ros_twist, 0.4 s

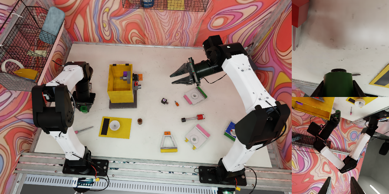R 307 -58 289, -18 91 -38, -93 -29 -25, 26. L 256 354 62, -32 15 -93, 2 -99 -17, 38. Camera -87 24 853, 48 3 -88, 6 -100 0

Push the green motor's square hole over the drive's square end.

right_twist: {linear: {x: 0.000, y: 0.000, z: 0.000}, angular: {x: 0.00, y: 0.00, z: 0.00}}
right_gripper: {position: 0.027}
left_twist: {linear: {x: 0.036, y: 0.042, z: 0.023}, angular: {x: 0.33, y: -0.55, z: 0.31}}
left_gripper: {position: 0.000}
